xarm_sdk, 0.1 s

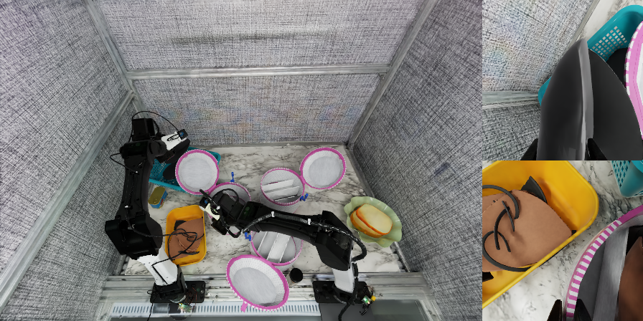R 235 172 124, 28 56 -78, 89 -45 -1, 8. L 480 365 304, 73 -4 -68, -60 -50 -62, 35. Camera -104 47 903, 64 2 -77, 0 -100 -2
right.set_servo_cartesian([234.9, 172.2, 124.3, -179.2, -39.0, 62.5])
right.set_gripper_position(74)
left.set_servo_cartesian([479.8, 364.6, 304.0, -137.8, -23.4, -69.9])
left.set_gripper_position(330)

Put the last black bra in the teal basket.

right.set_servo_cartesian([235.7, 174.2, 129.2, -179.9, -39.9, 63.5])
right.set_gripper_position(0)
left.set_servo_cartesian([529.1, 395.3, 252.3, -141.5, -24.2, -63.9])
left.set_gripper_position(0)
